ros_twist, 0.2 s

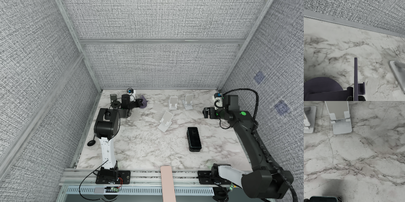R 324 -302 225, 65 2 -76, 3 -100 0, 98. L 537 162 86, 74 -57 -36, -33 -77 54, 4. Camera -127 67 876, 64 1 -77, 0 -100 -1

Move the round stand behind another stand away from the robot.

right_twist: {linear: {x: 0.000, y: 0.000, z: 0.000}, angular: {x: 0.00, y: 0.00, z: 0.00}}
right_gripper: {position: 0.098}
left_twist: {linear: {x: 0.003, y: 0.000, z: 0.004}, angular: {x: 0.01, y: -0.01, z: 0.01}}
left_gripper: {position: 0.043}
